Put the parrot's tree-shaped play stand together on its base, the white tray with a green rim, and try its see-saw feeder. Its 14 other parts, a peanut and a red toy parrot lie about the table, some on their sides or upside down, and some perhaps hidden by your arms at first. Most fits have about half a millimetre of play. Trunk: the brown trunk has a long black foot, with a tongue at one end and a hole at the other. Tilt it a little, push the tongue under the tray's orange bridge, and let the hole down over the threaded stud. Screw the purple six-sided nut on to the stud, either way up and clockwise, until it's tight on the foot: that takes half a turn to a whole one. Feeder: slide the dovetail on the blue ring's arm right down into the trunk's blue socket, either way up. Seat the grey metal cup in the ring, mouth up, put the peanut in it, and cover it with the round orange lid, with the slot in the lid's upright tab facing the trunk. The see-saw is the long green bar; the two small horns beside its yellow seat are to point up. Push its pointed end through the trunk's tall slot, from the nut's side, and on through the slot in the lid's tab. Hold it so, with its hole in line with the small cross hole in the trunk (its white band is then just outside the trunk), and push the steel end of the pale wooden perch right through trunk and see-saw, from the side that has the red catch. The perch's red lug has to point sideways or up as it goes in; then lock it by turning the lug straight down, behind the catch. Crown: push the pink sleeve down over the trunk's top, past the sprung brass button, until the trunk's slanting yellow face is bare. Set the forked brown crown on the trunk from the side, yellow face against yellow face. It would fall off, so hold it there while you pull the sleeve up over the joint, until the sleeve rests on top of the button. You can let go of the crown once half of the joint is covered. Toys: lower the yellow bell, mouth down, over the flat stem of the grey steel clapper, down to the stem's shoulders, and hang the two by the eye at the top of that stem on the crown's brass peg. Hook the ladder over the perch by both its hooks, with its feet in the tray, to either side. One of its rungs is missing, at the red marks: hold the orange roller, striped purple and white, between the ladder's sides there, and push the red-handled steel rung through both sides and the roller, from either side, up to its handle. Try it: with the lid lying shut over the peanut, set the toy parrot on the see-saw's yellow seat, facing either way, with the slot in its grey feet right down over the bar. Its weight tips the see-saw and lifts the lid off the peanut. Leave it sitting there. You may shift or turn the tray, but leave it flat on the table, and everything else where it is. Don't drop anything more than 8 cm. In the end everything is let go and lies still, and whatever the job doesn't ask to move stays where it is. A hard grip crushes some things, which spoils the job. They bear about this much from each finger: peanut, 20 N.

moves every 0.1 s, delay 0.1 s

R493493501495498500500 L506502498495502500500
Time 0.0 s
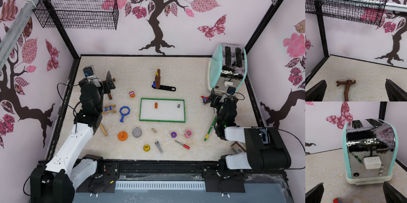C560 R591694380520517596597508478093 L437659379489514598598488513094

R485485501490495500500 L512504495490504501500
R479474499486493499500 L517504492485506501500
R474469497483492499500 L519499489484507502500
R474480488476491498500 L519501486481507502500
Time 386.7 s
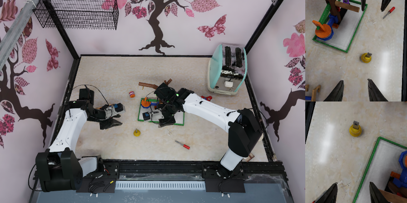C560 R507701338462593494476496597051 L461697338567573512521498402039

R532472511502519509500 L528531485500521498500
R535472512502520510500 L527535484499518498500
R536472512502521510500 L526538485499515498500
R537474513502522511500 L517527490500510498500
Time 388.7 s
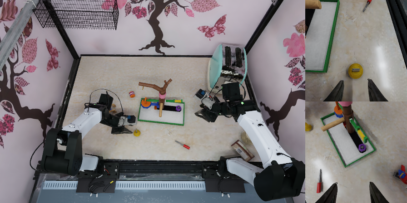C560 R555689348448578534558502582051 L473712332569572494493498400039

R510490506506505503500
R509491506506504503500
R509491506506504503500
R509491505506504502500
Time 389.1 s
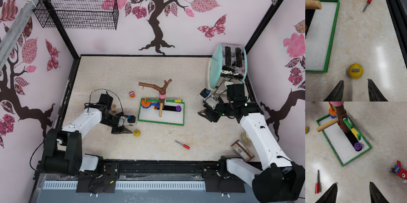C560 R558688349448577538562503578051 L473712332569572494493498400039

R506490505506503502500
R504490504506501501500
R502491504505501501500
R501491504505500501500
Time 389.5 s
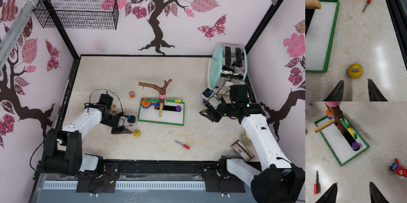C560 R560688349448576540564504576051 L473712332569572494493498400039

R501492504505500500500
R501492504505500500500
R501492503505500500500
R501494503504500500500
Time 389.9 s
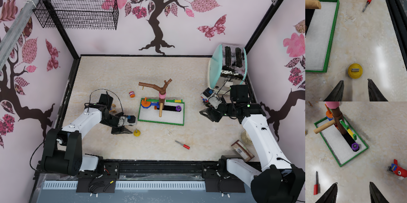C560 R560687350448575541565503576051 L473712332569572494493498400039

R501496502
hold
hold
hold
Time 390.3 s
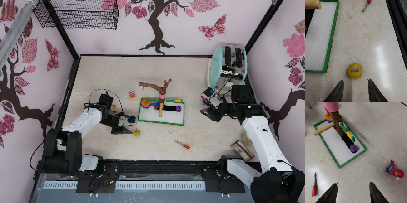C560 R560686350448574543565501576051 L473712332569572494493498400039

L503504500
L507507500
L510511501501499500500
L511511505
L510511508502497499500
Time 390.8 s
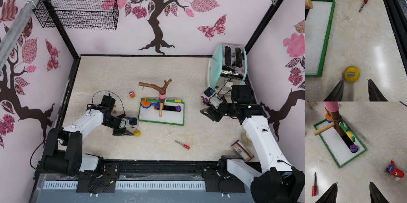C560 R560686350448574543565501576051 L475714330569572492491497400039

L509509510502497499500
L508509510502497500500
L508509508501497500500
L506507508501497500500
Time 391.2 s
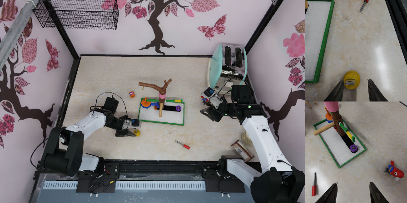C560 R560686350448574543565501576051 L477716330570571493491498400039

L505508508500497501500
L505509508
L504508506
L501507506
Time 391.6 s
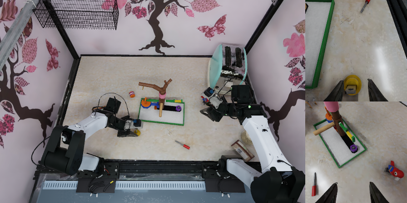C560 R560686350448574543565501576051 L479718330570571493491498400039

L500505507501497501500
L499504507
L499504506
L499503507
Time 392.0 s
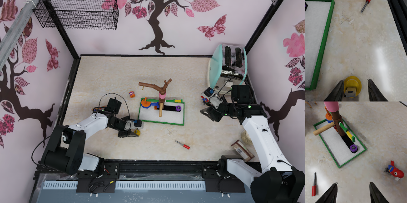C560 R560686350448574543565501576051 L480718330570571493492498400039

L499504506
L499503504
L499502503
hold
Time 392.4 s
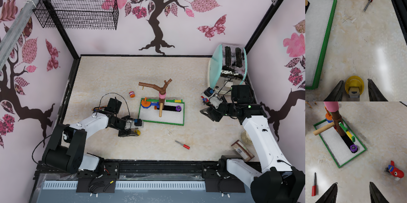C560 R560686350448574543565501576051 L480719331570571495494499400039

hold
hold
hold
L500500499500501500462
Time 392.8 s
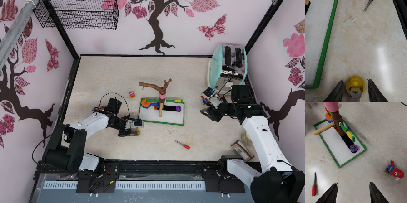C560 R560686350448574543565501576051 L480719332570571495494499400039

L500500499500501500462
L500500499500500500474
L500499499500500500489
L500499499500500500489
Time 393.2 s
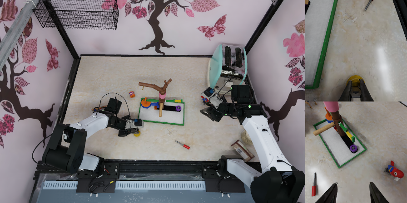C560 R560686350448574543565501576051 L480719332570572495494499400013

L500499500500500500489
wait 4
L500496500
L500492501
L500486503500499501490
L501480506499498502490
L502474509498495505490
L502473510497492507490
